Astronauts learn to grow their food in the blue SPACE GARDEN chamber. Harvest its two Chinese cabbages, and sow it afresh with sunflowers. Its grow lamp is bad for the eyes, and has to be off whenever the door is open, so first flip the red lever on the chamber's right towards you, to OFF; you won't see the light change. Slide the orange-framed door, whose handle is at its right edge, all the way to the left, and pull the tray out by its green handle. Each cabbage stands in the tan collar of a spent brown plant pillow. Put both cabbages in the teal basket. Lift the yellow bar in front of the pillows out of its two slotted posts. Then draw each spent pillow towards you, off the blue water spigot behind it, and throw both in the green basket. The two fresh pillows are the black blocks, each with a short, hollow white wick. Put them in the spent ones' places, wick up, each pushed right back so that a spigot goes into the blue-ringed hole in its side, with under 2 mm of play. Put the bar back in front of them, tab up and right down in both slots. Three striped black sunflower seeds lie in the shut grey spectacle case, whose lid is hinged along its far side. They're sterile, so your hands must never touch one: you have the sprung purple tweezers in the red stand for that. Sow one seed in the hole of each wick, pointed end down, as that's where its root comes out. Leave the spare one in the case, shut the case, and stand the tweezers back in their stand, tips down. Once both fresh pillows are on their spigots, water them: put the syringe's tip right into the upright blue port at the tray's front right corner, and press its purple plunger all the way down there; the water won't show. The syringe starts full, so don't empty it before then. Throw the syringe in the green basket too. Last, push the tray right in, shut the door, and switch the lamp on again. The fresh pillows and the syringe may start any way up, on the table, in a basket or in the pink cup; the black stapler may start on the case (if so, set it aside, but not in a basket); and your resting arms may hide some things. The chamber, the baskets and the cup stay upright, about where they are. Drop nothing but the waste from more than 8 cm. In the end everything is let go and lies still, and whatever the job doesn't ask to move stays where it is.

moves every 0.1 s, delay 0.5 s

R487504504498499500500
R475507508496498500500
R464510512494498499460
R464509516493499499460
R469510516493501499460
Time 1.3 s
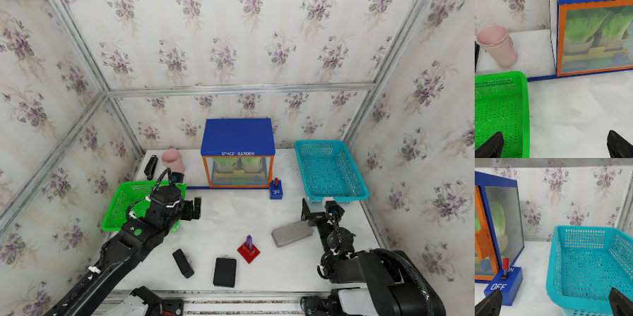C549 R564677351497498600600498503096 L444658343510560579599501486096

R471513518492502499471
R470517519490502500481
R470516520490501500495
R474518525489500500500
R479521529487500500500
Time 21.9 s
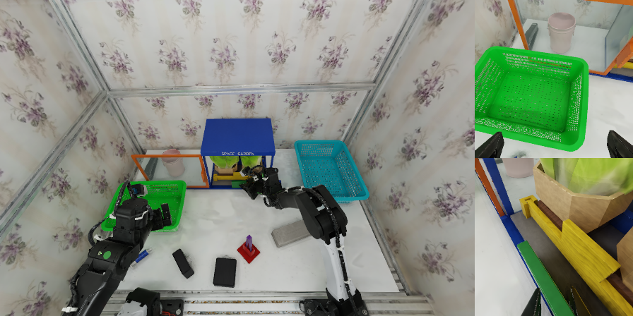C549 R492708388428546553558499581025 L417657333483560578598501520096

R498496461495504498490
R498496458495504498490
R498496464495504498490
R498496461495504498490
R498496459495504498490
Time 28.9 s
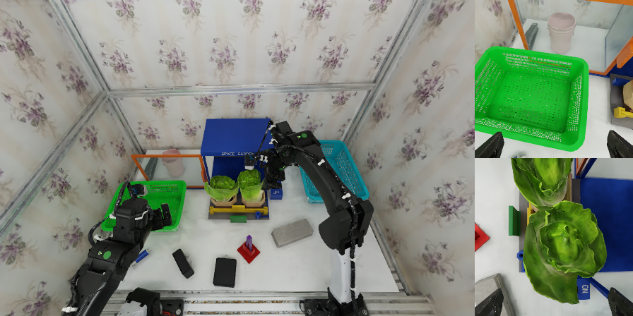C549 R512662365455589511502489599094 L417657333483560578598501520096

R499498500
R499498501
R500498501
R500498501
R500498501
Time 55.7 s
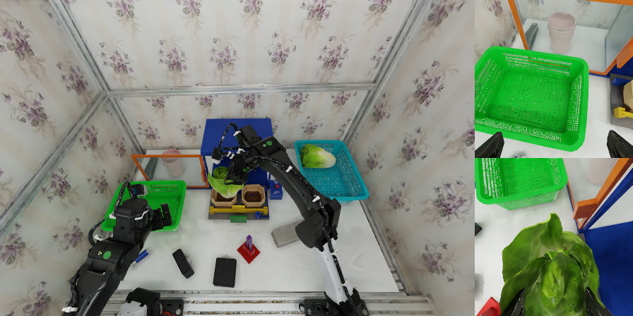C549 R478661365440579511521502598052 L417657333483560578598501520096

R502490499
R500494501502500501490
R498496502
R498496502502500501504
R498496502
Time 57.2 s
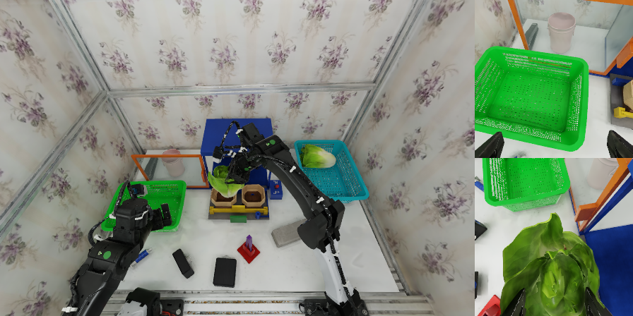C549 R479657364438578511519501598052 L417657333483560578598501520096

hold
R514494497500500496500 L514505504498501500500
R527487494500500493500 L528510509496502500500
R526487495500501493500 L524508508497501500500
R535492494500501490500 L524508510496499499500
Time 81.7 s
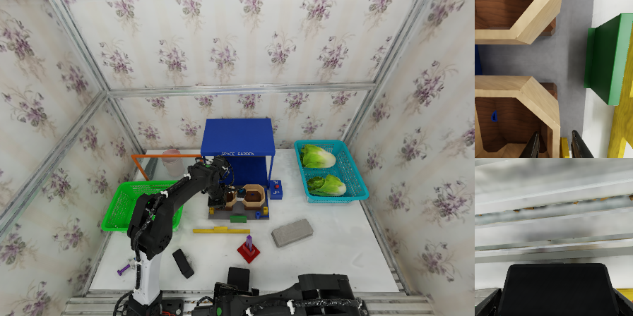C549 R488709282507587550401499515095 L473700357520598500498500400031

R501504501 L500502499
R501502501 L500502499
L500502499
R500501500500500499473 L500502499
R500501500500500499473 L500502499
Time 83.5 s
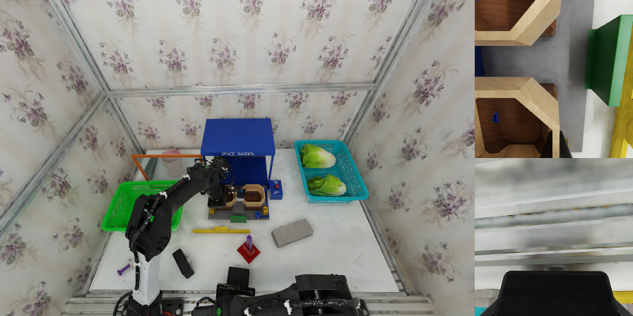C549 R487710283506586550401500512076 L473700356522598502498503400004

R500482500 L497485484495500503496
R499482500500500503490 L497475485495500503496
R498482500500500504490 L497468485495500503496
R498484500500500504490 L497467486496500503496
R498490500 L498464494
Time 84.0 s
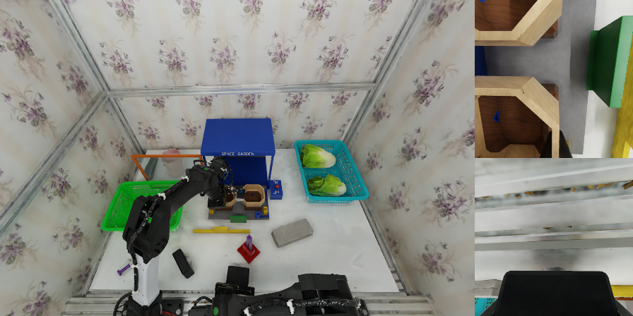C549 R487706283509586551401503512076 L473700357523597504499505400005

R499496500 L500465499
L501466501504499499496
L501469502505499499496
R500502500 L501471503505499499496
R499502500 L502470503505499498496
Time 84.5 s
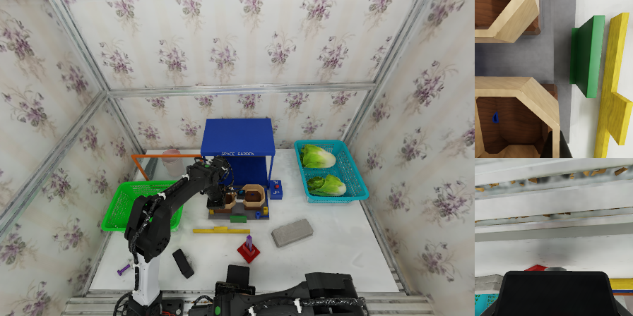C549 R487702283506586550401500512076 L472697353519598496498497400004

R499502500 L502468505506499498496
R500502500 L502469504506499498496
R499502500 L502473503505500498496
L502476503505500498496
L503478503505500498496
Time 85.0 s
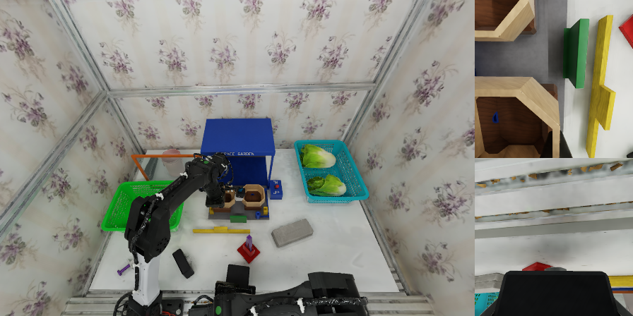C549 R487701283506586550401500512076 L472692352518598494498495400004

L503480503506500498496
L504480503506500498496
L503481504506500498496
L503481504506500498496
L501483503505499498496
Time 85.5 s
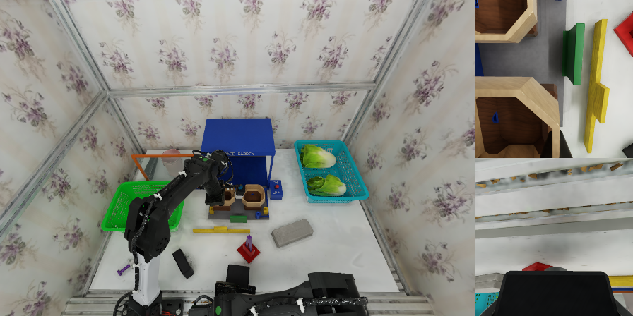C549 R487701283506586550401500512076 L472689352518598494498495400004

L500486501504499499496
L500489501503499499496
L500494501
hold
L499502500
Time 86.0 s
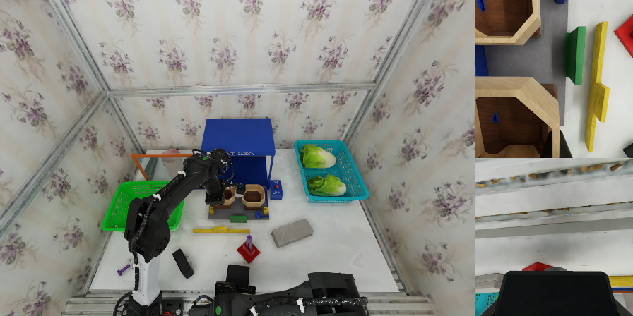C549 R487701283506586550401500512076 L472688353519598496498496400004

L499503500
L500502500
L500502500
L500502500
L500502500
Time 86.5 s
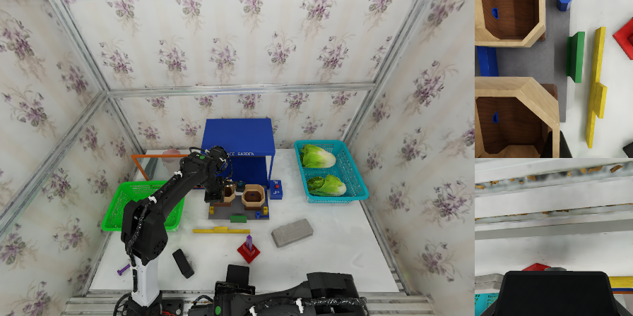C549 R487701283506586551401500512076 L472684353521598500499500400004

L500502500
L500502500
L500502500
L500502500
L500502500
L500502500
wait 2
L487493499
L474484497
L456472494
L441460493
L441459491502501500496
L449464490503502500496
L457470489503504500496
L470479491502504500496
L467483493504501500496
L463483494506498501496
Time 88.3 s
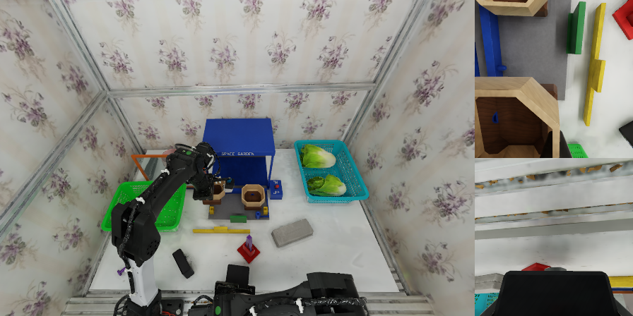C549 R487701283506586551401500512076 L459678353520598500502499400004

L456482493507496501496
L464486494506497502496
L465493494507496502496
L463499494507495502496
L456500495509493502496
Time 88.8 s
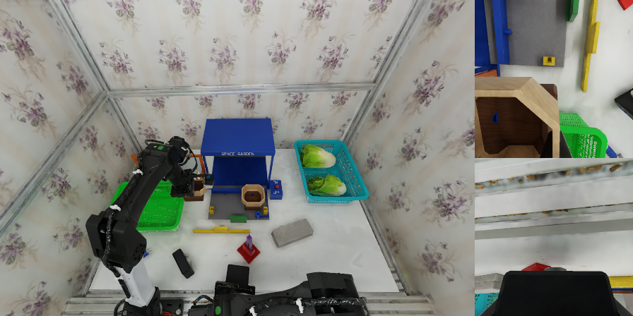C549 R487701283506586551401500512076 L444669352520598503503503400004

L463497500510494502496
L465500503512495503496
L464505503512495503496
L458509502513494503496
L464505504511495503496
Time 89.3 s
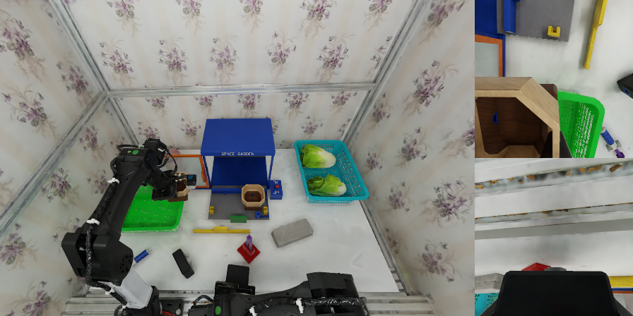C549 R487701283506586551401500512076 L429666348517598511512509401004

L466506506512496503496
L466509507513496503496
L460515504514494503496
L467510505512495502496
L469509509514496503496
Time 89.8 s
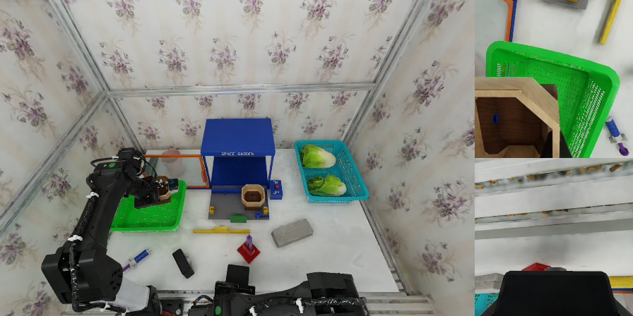C549 R487701283506586551401500512076 L413668346513597523523519405004

L469511511515497503496
L464516507515496502496
L470510508513497502496
L471509511514497503496
L470511512516497503496
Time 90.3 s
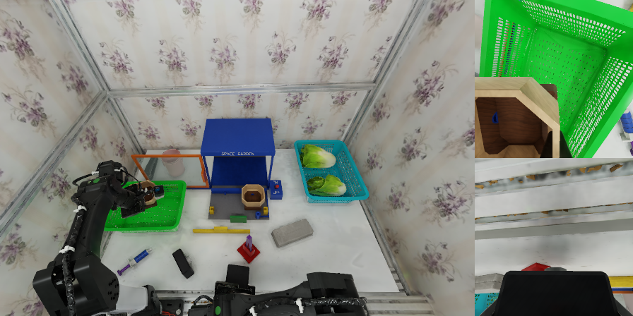C549 R487701283506586551401500512076 L399674345507594532532529410004

L465516509516496503496
L470510508514497503496
L482500512512500503496
L493493514510503502496
L497494512508503501496
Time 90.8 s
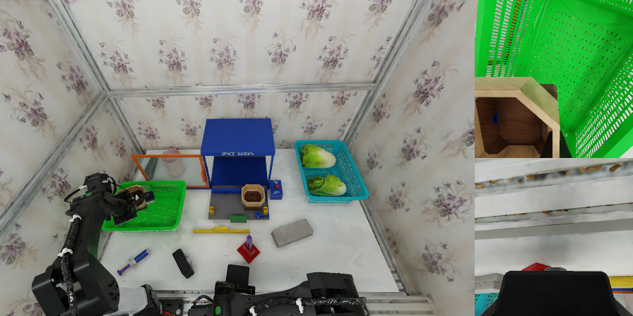C549 R487701283506586551401500512076 L388683344501591541539537416004

L498496508506502500496
L498497507505502500530
L499497505504502500530
L499498504503502500521
hold
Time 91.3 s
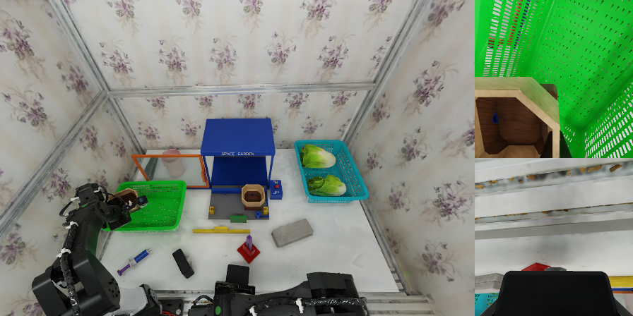C549 R487701283506586551401500512076 L380687344497587549543545422004

L501502499
L501503498
L501503497
L501502498
L500501498
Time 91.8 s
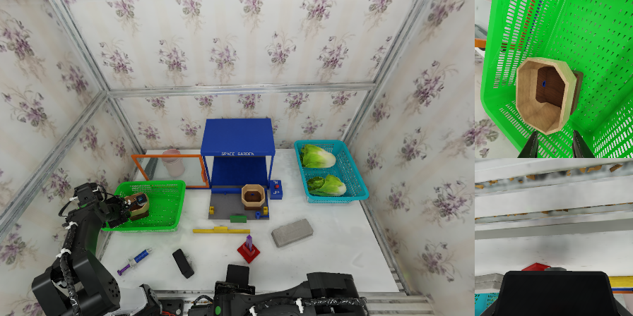C549 R487701283506586551401500512076 L379686347497585553541550423033

hold
L501485499
L501470499
L514465501499501499500
L528467504499503500500
L537479501496503498500
L542489501494503498500
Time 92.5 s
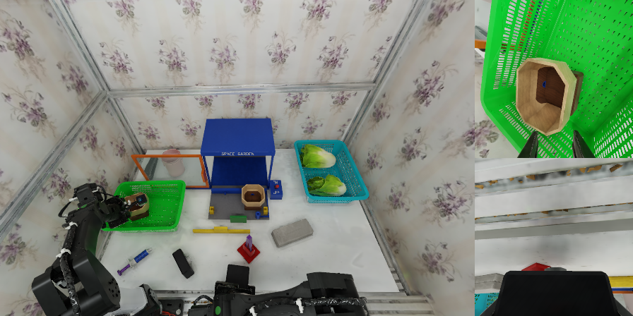C549 R487701283506586551401500512076 L379686346498585553541549423033

L539494501494501498500
L540497501495501499500
L527495501497499500500
L526496501497499500500
L530498502496499500500
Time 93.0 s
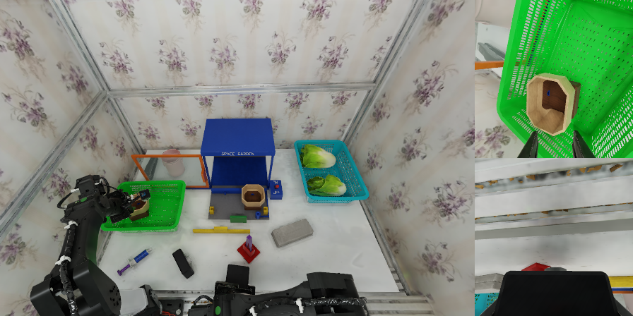C549 R487701283506586551401500512076 L388677348502585552537548420033

L537498503495500500500
L528497502497499501500
L526497503497498501500
L528497505497499501500
L536497507496500500500
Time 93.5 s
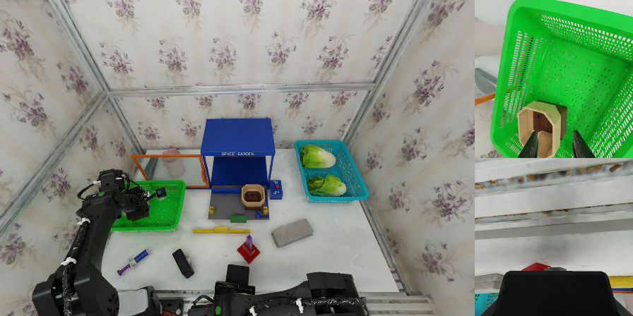C549 R487701283506586551401500512076 L403677348508588547532542415033

L527497507
L526499507496498500500
L529500506496499501500
L538499508496501501500
L529499506497500501500
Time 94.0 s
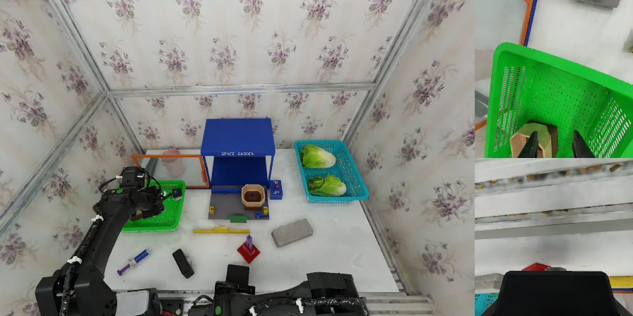C549 R487701283506586551401500512076 L418678348512590542527538412033

L527500507497499500500
L530500507496499500500
L538500509496500500500
L530500507
L528500506497499501500
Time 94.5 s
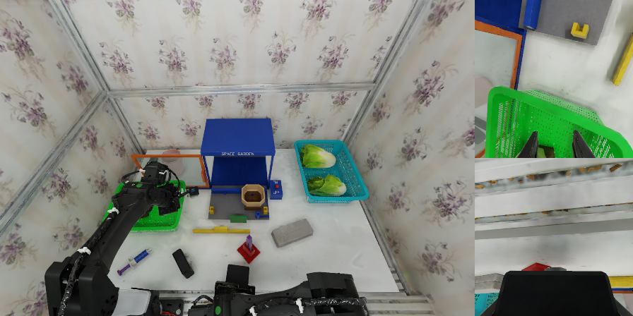C549 R487701283506586551401500512076 L433678350517591537522533408033

L531500506497500501500
L539500509497501501500
L531501506497501501500
L530501506497500501500
L532501506496500501500
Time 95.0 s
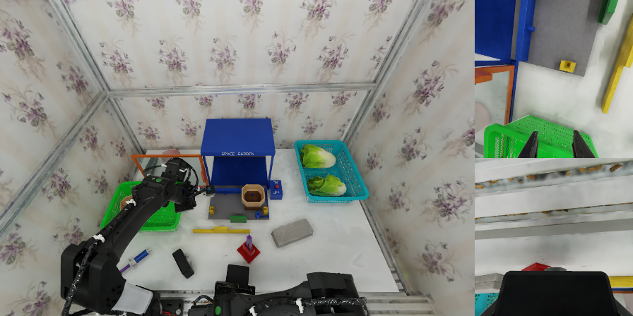C549 R487701283506586551401500512076 L447679350520593532517529406033

L540501508496501500500
L532502505497501501500
L531503503496501501500
L534502504496501500500
L542502507496502500500
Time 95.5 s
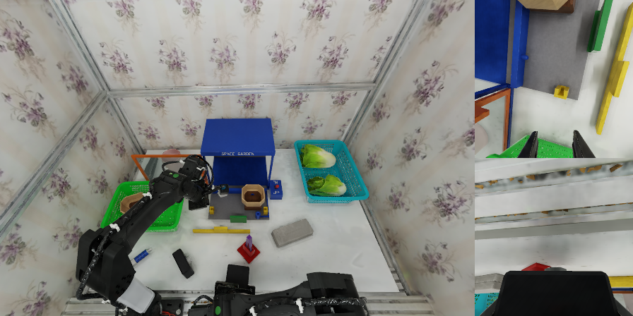C549 R487701283506586551401500512076 L459679352523593528513525404033

L533504503496501500500
L534505501495502500500
L535504501494502500500
L544503504494503499500
L533505501495502499500
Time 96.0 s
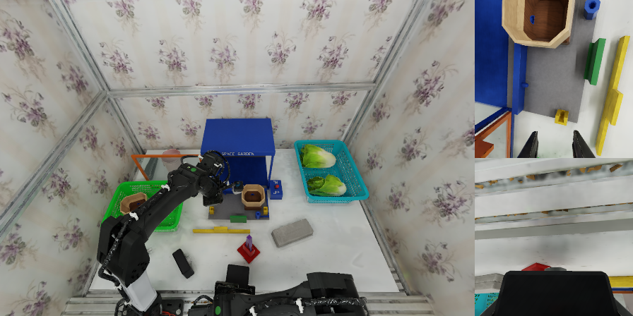C549 R487701283506586551401500512076 L473679354525594523509522403033

L532508496493502500500
L529508497493502501500
L532507501494502501500
L527510499493501502500
L522510494493501503500
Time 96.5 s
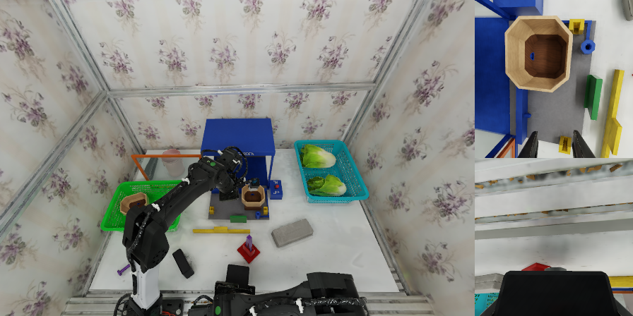C549 R487701283506586551401500512076 L488679357528594519503519402033

L514513493492500504500
L507515493491500506500
L503517494491499507500
L502518494491499507500
L502519492491499507500
